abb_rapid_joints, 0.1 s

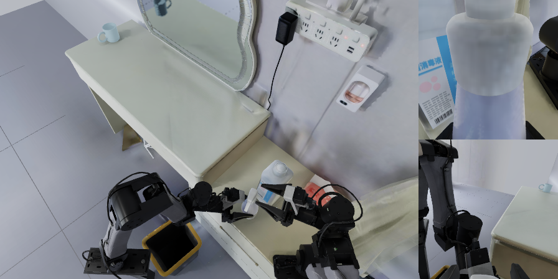R joints 3 16 19 -3 -64 -7, 145 -142 273, 37 93 1, 92 -37 14, 48. L joints -58 116 38 69 32 4, 169 -126 100, -1 -99 -14, -100 1 0, 56. Camera -117 -2 932, 56 2 -83, 3 -100 0
T_ROB_R: MoveAbsJ [3.3,15.8,19.4,-2.5,-64.2,-7.4], vmax, fine, tool0;
T_ROB_R: g_MoveTo 48.3;
T_ROB_L: MoveAbsJ [-58.4,115.7,38.5,68.7,31.6,4.2], vmax, fine, tool0;
T_ROB_L: g_MoveTo 55.6;

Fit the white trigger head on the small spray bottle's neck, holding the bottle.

T_ROB_R: MoveAbsJ [-1.7,12.4,28.7,-37.9,-59.2,-22.8], vmax, fine, tool0;
T_ROB_R: g_MoveTo 48.7;
T_ROB_L: MoveAbsJ [-59.1,121.3,39.4,68.3,35.8,6.8], vmax, fine, tool0;
T_ROB_L: g_MoveTo 39.9;
